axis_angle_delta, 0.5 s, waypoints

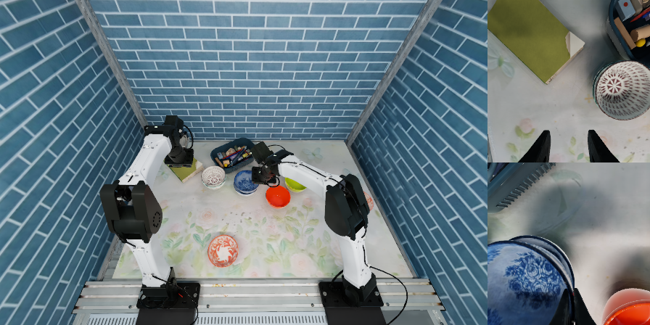R 419 -16 89, 31 17 -93, 2 -99 -17, 6. L 439 299 179, 29 0 -96, -1 -100 0, 38. Camera -55 63 796, 63 -1 -77, -1 -100 1

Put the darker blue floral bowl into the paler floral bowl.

right position: 0.4 0.5 -2.0; rotation: 0.77 -0.19 -0.61 1.7; gripper: 0.0
left position: 0.0 0.0 0.0; rotation: -0.30 0.93 0.23 0.1; gripper: 3.8
